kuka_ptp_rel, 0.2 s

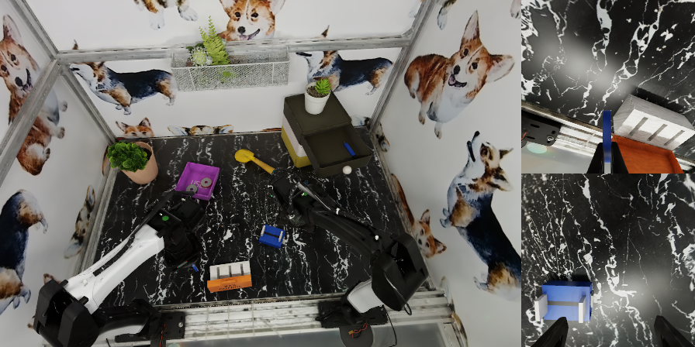R joints 35 86 68 -61 14 55, 261 -161 122, 27 -10 -96, -33 -94 0, 75. L joints -36 76 58 -73 6 -66, 155 174 115, -7 -7 -100, 51 -86 2, 6. Camera -110 -26 954, 56 -3 -83, -6 -100 -1

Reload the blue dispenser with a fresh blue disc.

R: PTP_REL {A1 9.44, A2 6.03, A3 -0.42, A4 0.73, A5 5.85, A6 10.63}
R: GRIP(83.2)
L: PTP_REL {A1 0.03, A2 -0.07, A3 0.02, A4 -0.06, A5 0.00, A6 0.04}
L: GRIP(0.0)
